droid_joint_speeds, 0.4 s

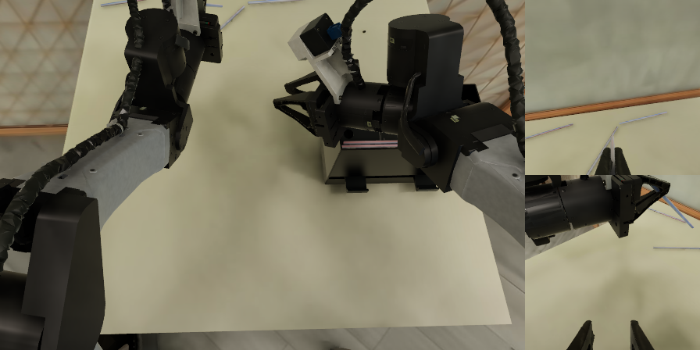R joints 15 91 65 -9 -39 -17, 396 -14 223, 45 77 -45, 83 -55 -10, 30. L joints -12 111 69 38 0 0, 566 108 233, 97 -22 -8, -22 -98 0, 5. Camera 101 44 654, 38 -4 -92, -5 -100 2

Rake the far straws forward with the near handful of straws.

[0.00, 0.00, 0.00, 0.00, 0.00, 0.00, 0.67, -0.12, 0.87, 1.18, -0.17, -0.01, 0.00, 0.97]
